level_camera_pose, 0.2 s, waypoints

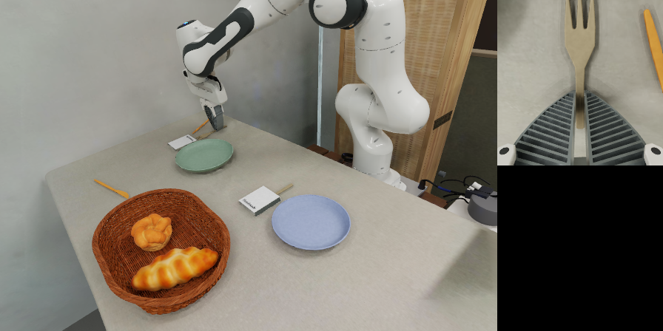R -174 500 1027, 8 99 7, -62 0 79, 9. Camera 514, -6 56 83, 99 11 0
R456625507508599507438500579009

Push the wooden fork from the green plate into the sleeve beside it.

R456624506509599508438500579006
